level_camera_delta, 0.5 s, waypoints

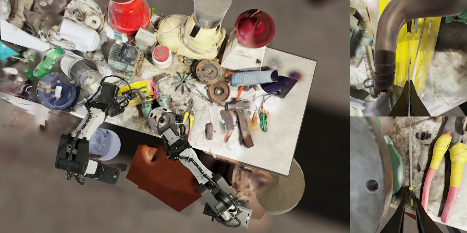R -3 1433 114, -7 93 35, 99 11 -7, 21. L -263 1424 266, 17 95 28, 40 20 -90, 2. Camera 1449, 0 99 14, 100 0 0

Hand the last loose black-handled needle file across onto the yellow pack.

R499508499497500499499 L497501500500499502498
